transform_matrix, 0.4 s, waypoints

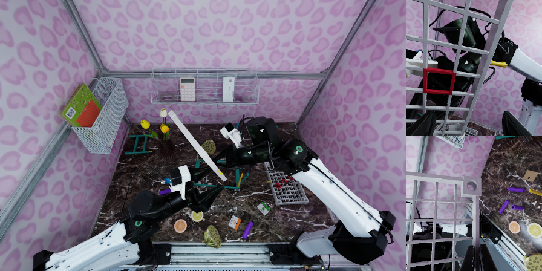R 220 26 381, 10 86 -50, 34 -50 -80, 5. L 141 34 423, 39 -87 31, -92 -36 15, 68. Camera -81 59 886, 63 1 -77, 0 -100 -1
right matrix: 0.937 0.335 0.098 0.220 0.089 -0.501 0.861 0.026 0.338 -0.798 -0.499 0.381; gripper: 0.005
left matrix: 0.018 -0.919 0.395 0.141 0.344 -0.365 -0.865 0.034 0.939 0.152 0.309 0.423; gripper: 0.068

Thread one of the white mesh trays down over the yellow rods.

right matrix: 0.934 0.333 0.127 0.225 0.065 -0.510 0.858 0.022 0.350 -0.793 -0.498 0.384; gripper: 0.000
left matrix: 0.050 -0.905 0.423 0.142 0.298 -0.390 -0.871 0.046 0.953 0.170 0.250 0.398
